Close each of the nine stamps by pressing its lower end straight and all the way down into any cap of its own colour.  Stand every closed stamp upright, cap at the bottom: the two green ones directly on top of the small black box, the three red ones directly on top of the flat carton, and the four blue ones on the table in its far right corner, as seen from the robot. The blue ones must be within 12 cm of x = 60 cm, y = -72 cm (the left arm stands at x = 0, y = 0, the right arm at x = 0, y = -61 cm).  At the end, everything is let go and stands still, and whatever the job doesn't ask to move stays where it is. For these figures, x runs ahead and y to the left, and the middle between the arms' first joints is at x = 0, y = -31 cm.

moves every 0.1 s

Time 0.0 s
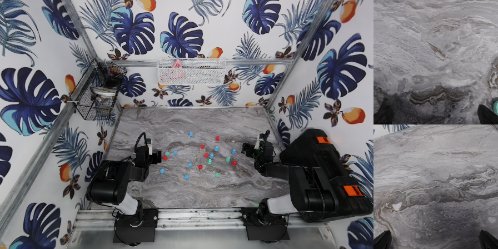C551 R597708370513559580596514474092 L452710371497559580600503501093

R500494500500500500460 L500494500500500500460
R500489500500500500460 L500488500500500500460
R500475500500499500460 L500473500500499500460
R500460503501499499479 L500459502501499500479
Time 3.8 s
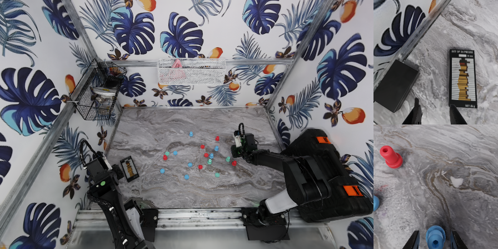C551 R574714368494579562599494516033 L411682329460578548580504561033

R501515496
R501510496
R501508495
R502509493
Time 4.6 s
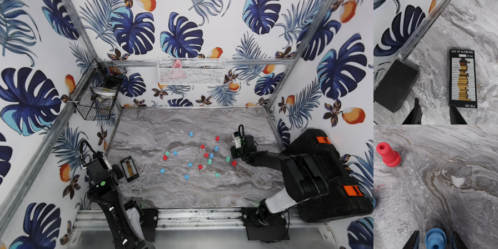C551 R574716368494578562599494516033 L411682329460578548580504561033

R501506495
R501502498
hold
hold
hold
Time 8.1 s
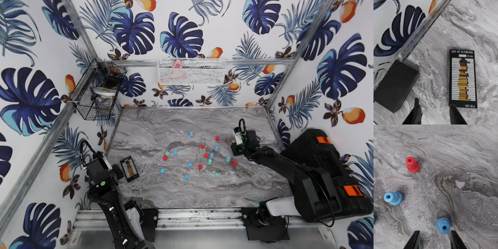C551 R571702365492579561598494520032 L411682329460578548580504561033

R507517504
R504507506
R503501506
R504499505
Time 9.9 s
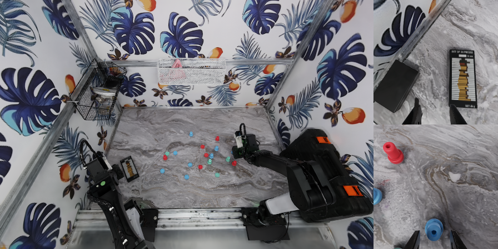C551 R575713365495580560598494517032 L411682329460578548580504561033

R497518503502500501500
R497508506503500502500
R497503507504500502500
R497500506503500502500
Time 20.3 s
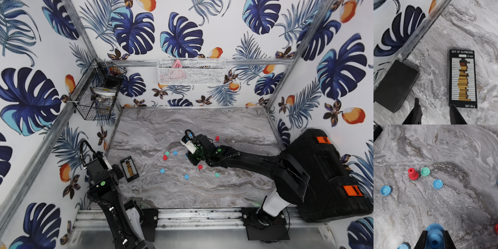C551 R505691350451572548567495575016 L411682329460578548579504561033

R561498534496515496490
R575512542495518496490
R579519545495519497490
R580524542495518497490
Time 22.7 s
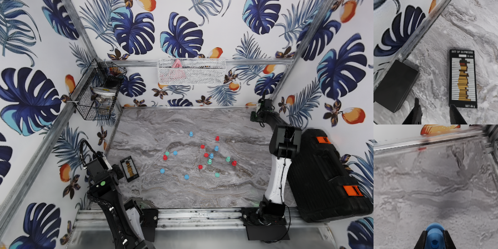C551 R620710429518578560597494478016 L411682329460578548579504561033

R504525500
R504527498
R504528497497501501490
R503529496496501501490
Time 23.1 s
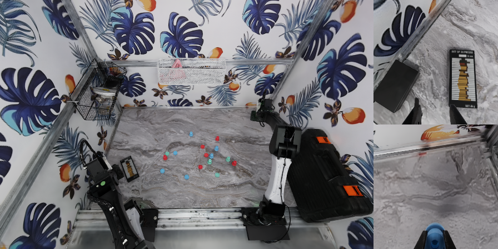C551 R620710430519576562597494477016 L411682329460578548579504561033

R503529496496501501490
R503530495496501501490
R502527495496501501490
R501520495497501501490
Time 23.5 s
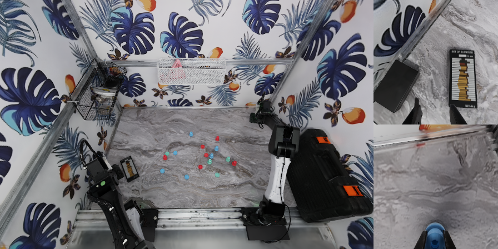C551 R620716429518578560597494478016 L411682329460578548579504561033

R501509497
hold
hold
hold
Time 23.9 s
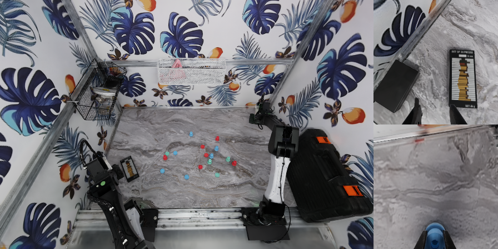C551 R620717429518578560597495477016 L411682329460578548579504561033

hold
R500499498499500500532
R500498498499500500532
R500496498499500500525
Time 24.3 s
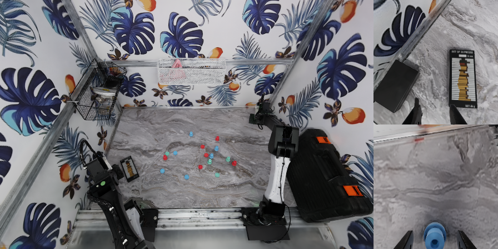C551 R620717429518578560597495477046 L411682329460578548579504561033

R500493499
R500486499
R500479500
R499464501
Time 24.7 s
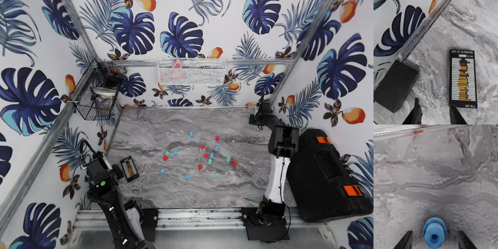C551 R620718427518580557597494477046 L411682329460578548579504561033

R498448502
R487439496504496500500
R475436487505493499500
R456444473506488499500
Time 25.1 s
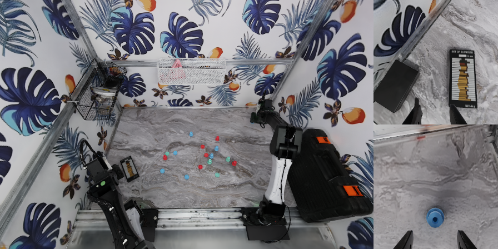C551 R618709424518581556597494478046 L411682329460578548579504561033

R437458462505484500500
R424473458504480500500
R422477460506479500500
R424476463508479500500
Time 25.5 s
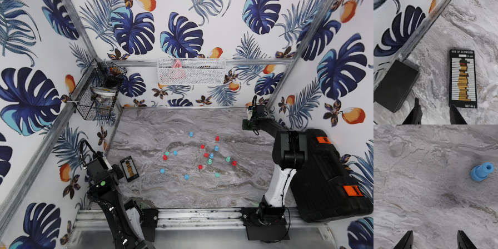C551 R597707405508583555600494495046 L411682329460578548579504561033

R426474463509479501500
R426472465510479501500
R426473464509479502500
R427476462508480502500
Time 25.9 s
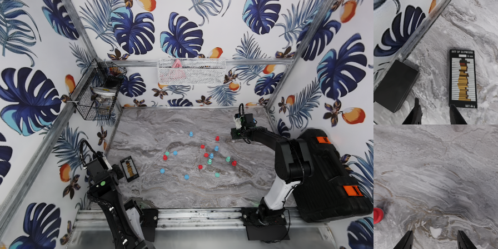C551 R575706390497582557599494515046 L411682329460578548579504561033

R428478461508481502500
R435482464507483503500
R442485468506486503500
R457492478506490503500
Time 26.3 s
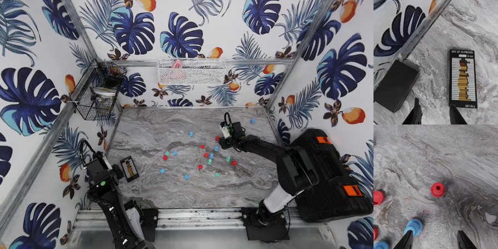C551 R555706375484582555594495534046 L411682329460578548579504561033

R467497485506493503500
R481499495506496502500
R489496503506499502500
R493491508506500503500
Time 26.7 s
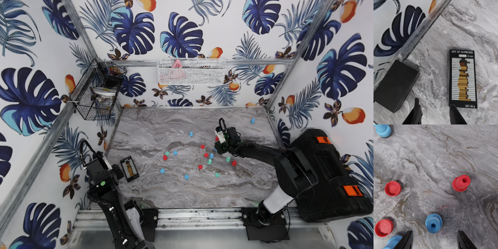C551 R550709372482581556592495538046 L411682329460578548579504561033

R494491507505500502500
R494493504504499502500
R495494503503499501500
R495494502503499501500
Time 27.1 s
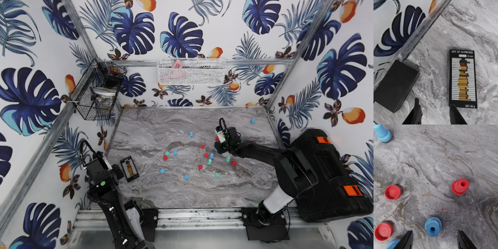C551 R550708372482580557593495537046 L411682329460578548579504561033

R495493503503499501500
R495494503
R496495502
R498495502
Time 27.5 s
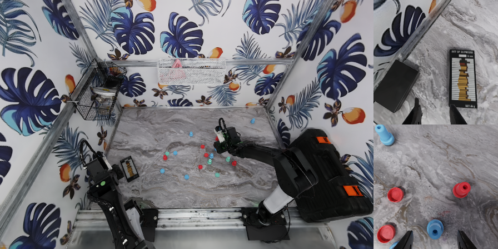C551 R549708373481579558592494538046 L411682329460578548579504561033

R499496501
R500497501
R500497501
R500497501
R500497501
R500497501
R500497501
R500497501
R500497501
R500498501
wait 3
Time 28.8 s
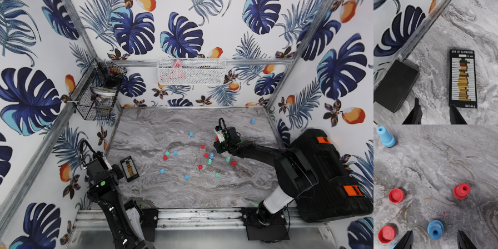C551 R549707373480578559592494538046 L411682329460578548579504561033

R500502501500500500486
R500506500500500500486
R500514500500500500492
R500523500
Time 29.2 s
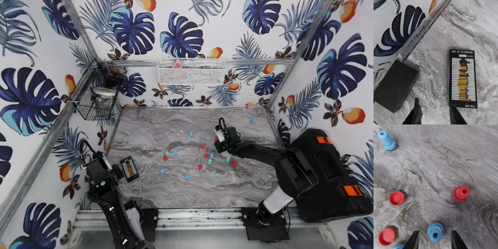C551 R548707374480577561592495538033 L411682329460578548579504561033

R501531498
R502537496496500499500
R502533496496500499500
R502526497497500499500
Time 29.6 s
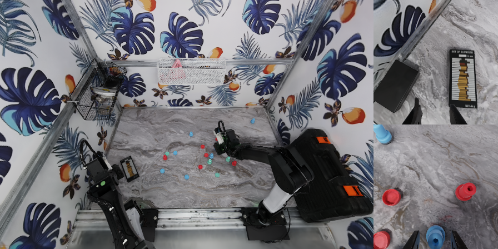C551 R548712374480577561592495538033 L411682329460578548579504561033

R502520497
R502518496
R503519494496500499500
R503519494496500499500
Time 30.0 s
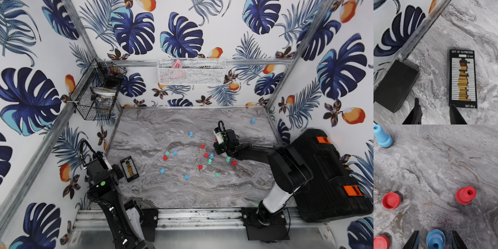C551 R548712375479575562592495538033 L411682329460578548579504561033

R504520493495500498500
R504520493495500498500
R503517493495500498500
R502510495
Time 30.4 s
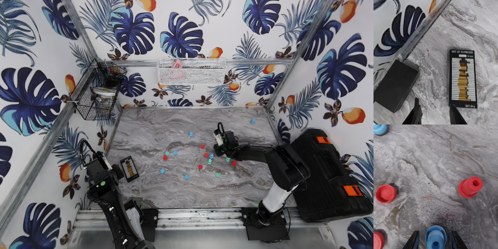C551 R548716373480578559592494538033 L411682329460578548579504561033

R500503498
hold
hold
R500501499500500500467
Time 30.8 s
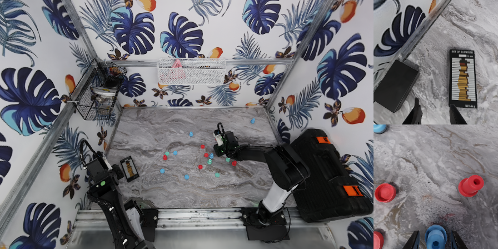C551 R549717373480578559592494538024 L411682329460578548579504561033

R500501499500500500467
R501501500500500500485
R501501500500500500484
R500500500500500500484
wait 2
R501494500
R500487500
R500469500
R500451499500499500490
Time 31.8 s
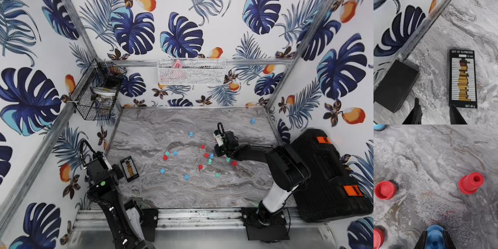C551 R549715372481580557592494538016 L411682329460578548579504561033

R495437498501497501490
R490431497503496502490
R480445483501492501490
R470461469499487499490
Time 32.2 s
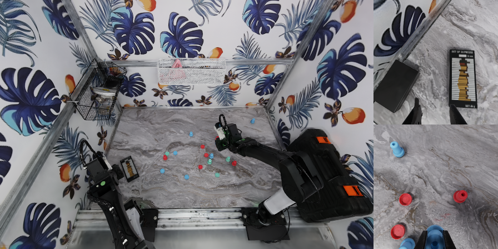C551 R546699371478578559591495541016 L411682329460578548579504561033

R457478454498482499490
R450485449499479499490
R444489444501477501490
R442495440501476501490
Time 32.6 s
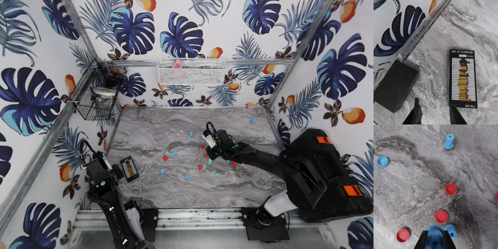C551 R530697355467579551579494561016 L411682329460578548579504561033

R441498438501476501490
R440496441502476502490
R445499449502479503490
R450505457502482503490
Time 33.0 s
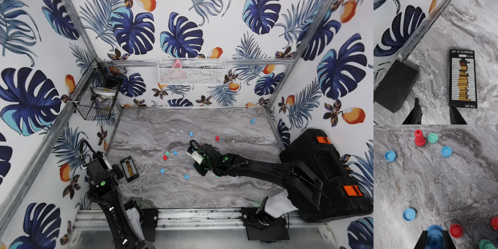C551 R514698337455580541562494578016 L411682329460578548579504561033

R462515471501487502490
R471519480502491502490
R483514492502495503490
R489509497502497504490
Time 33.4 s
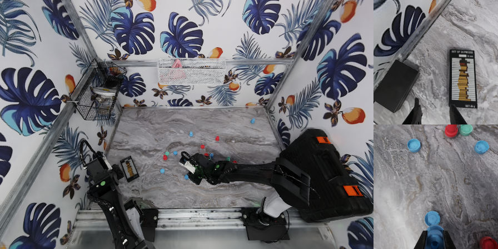C551 R506707328453581535552494585016 L411682329460578548579504561033

R491500501502499504490
R491495502502499504490
R492493502502499504490
R494494501502499503490
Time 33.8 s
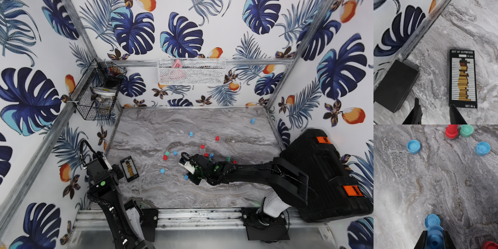C551 R505708329451580535552494585016 L411682329460578548579504561033

R495494500501499503490
R496495500
R496496499
R497496499
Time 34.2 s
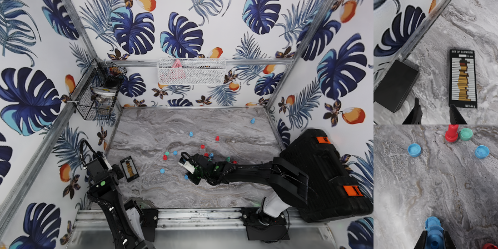C551 R504707329450579536552495585016 L411682329460578548579504561033

R498497499
R498498499
R499498499
R499498499
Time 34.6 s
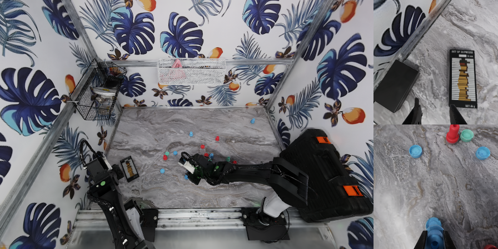C551 R504707329449579535552495585016 L411682329460578548579504561033

R499498499
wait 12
R499501501
R497503501
R496508501
R496512501
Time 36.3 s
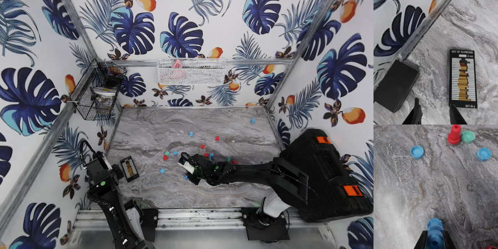C551 R503707329448578536552495586016 L411682329460578548579504561033

R496516501
R499522501
R501524500
R502522499499500497490
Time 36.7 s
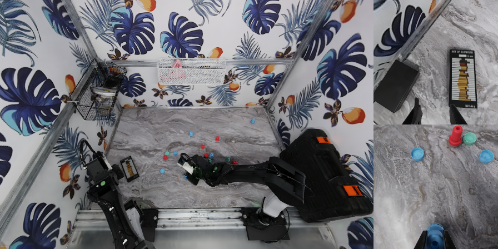C551 R502709329447577536551495586016 L411682329460578548579504561033

R502517499
R502514499
R503514499
R503515499499500497490
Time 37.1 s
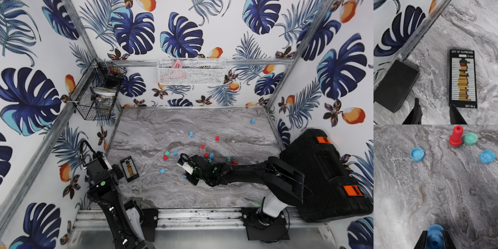C551 R502709329447577536551495586016 L411682329460578548579504561033

R504515499499500497490
R504513499499500497490
R503508499
R500502501
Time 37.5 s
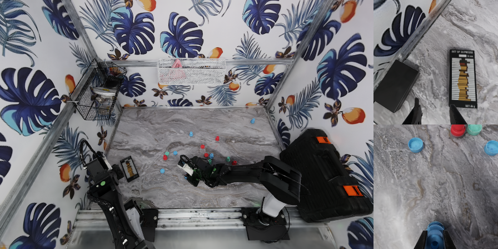C551 R503713329449579535551495586016 L411682329460578548579504561033

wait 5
R500501500
R500501501
R500503501
R501505501
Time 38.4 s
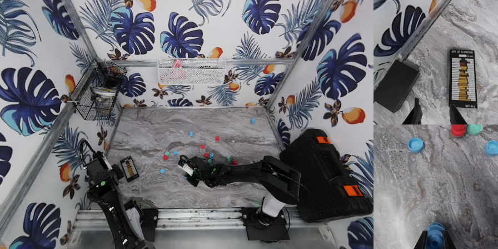C551 R502713329449578535551495586016 L411682329460578548579504561033

R501506501
R502508500
R505513499499501498490
R508518497498501496490
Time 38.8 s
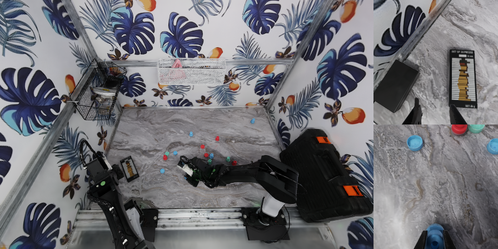C551 R502715329449578535551495586016 L411682329460578548579504561033

R509516497498501496490
R508512497498501497490
R509511496498500496490
R509511496497500496490
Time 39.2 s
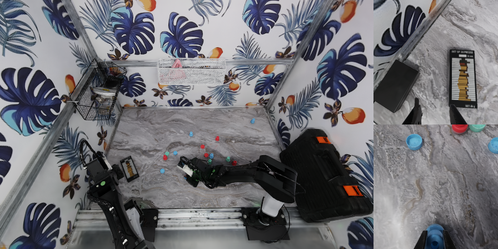C551 R502716329448578535551495586016 L411682329460578548579504561033

R509511496497500496490
R509511496497501496490
R509511496497501496490
R509511496497501495490
R509511496497501495490
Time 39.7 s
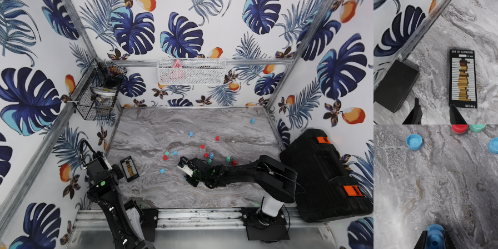C551 R502716329448578536551495586016 L411682329460578548579504561033

R508510496497500496490
R508510496497500496490
R507509496498500496490
R499493500500500500490
R492478505503500505490
R492463505503500505490
R493449505502500504490
R492450505502500505490
R487452508504500508490
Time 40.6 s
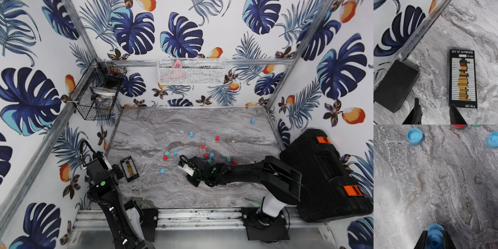C551 R504713328452581533550494586016 L411682329460578548579504561033

R485459509506500510490
R485465508505500510490
R483464510506500511490
R481463510506500511490
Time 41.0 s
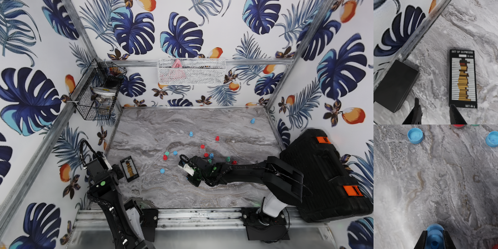C551 R505712328452581533550494586016 L411682329460578548579504561033

R482464510506500511490
R485472508505500509490
R492478505503501505490
R496483502
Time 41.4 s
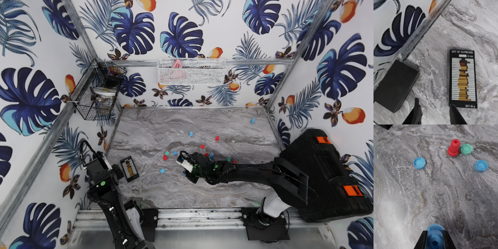C551 R500703330446575537551495586016 L411682329460578548579504561033

R500474502
R505466502
R520469511499506499490
R535478518498509497490
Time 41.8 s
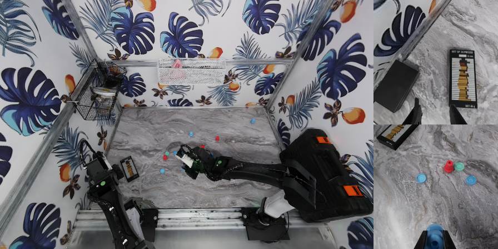C551 R501690333443572540553495585016 L411682329460578548579504561033

R557497532497516495490
R570510540495519494490
R577520543495520494490
R579527541494520494490
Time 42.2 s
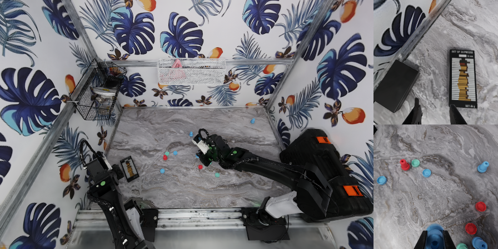C551 R521687349454572552572495570016 L411682329460578548579504561033

R576527538494519495490
R573524537495518496490
R571521538495517497490
R570520539496517498490
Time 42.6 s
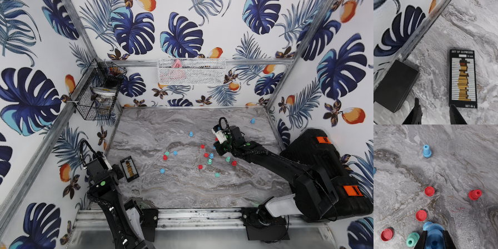C551 R546690364470574560587495549016 L411682329460578548579504561033

R568521540496516499490
R566524542495516499490
R564522546496516499490
R563516549498517500490
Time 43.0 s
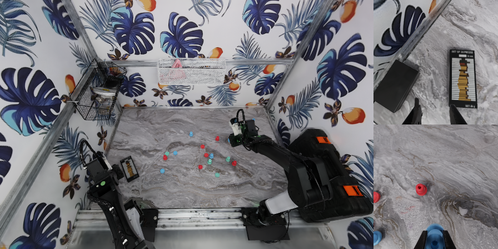C551 R569695378486577562596495528016 L411682329460578548579504561033

R564513551499517500490
R565515551499517500490
R566517550498518500490
R567519549497518500490
